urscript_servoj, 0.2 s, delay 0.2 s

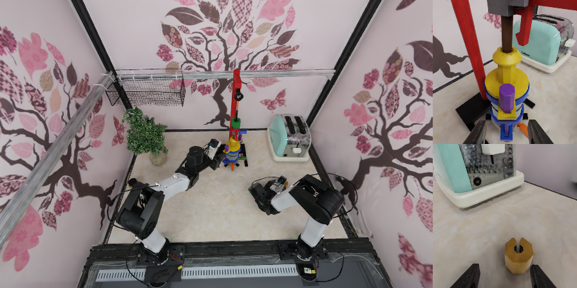R joints 39 103 26 13 70 64, 294 -274 46, 70 -65 -30, -69 -73 -4, 50. L joints -28 94 51 27 17 7, 403 34 201, 68 -69 -26, -72 -69 -5, 40. Camera -127 63 894, 65 -1 -76, -3 -100 -1
servoj([0.6832, 1.7992, 0.4590, 0.2260, 1.2237, 1.1176]) # right
rq_move(111) # right
servoj([-0.4931, 1.6340, 0.8837, 0.4799, 0.3014, 0.1142]) # left
rq_move(139) # left

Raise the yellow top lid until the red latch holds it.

servoj([0.6745, 1.8048, 0.4405, 0.2233, 1.2661, 1.1185]) # right
rq_move(107) # right
rq_move(136) # left
